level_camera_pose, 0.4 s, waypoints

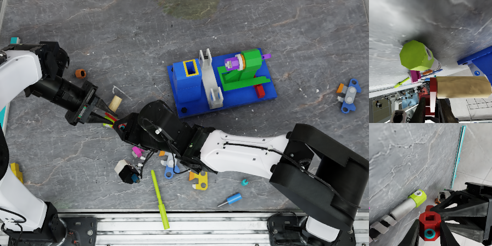R -141 733 234, -77 54 33, -55 -83 6, 26. L -173 739 263, 71 67 -21, 50 -28 82, 18. Camera 815, 1 95 32, 100 -1 0
R465683309423554533445417506026 L457685316571567479550472582018

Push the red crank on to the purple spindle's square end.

R465683309422554533445417506000 L450679318571567479551472582018
